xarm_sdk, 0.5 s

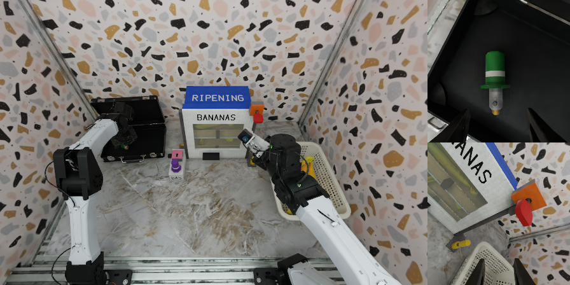R 357 -234 301, 94 2 -35, 30 -59 75, 34. L 546 353 72, 35 30 -89, 58 -82 -5, 65. Camera -60 -57 795, 64 -2 -77, -1 -100 1
right.set_servo_cartesian([357.4, -233.8, 301.2, 115.2, -34.2, 76.7])
right.set_gripper_position(303)
left.set_servo_cartesian([545.5, 352.6, 72.4, -176.6, -27.2, 33.6])
left.set_gripper_position(583)

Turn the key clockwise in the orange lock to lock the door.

right.set_servo_cartesian([356.8, -233.6, 317.9, 110.5, -36.0, 79.6])
right.set_gripper_position(301)
left.set_servo_cartesian([545.7, 352.6, 72.5, -176.7, -27.3, 33.7])
left.set_gripper_position(576)
